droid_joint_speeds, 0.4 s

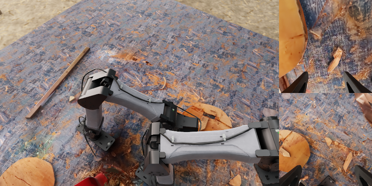R joints -59 78 98 -85 -6 -12, 162 -407 292, 32 -30 -90, -72 -70 -2, 92. L joints -66 100 72 -49 0 26, 153 -147 68, 9 -18 -98, -100 1 -10, 64. Camera -156 -194 844, 46 33 -82, 58 -81 0

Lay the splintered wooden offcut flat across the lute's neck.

[0.00, 0.00, 0.00, 0.00, 0.00, 0.00, 0.00, 0.00, 0.09, 0.01, -0.03, 0.08, 0.43, 0.30]
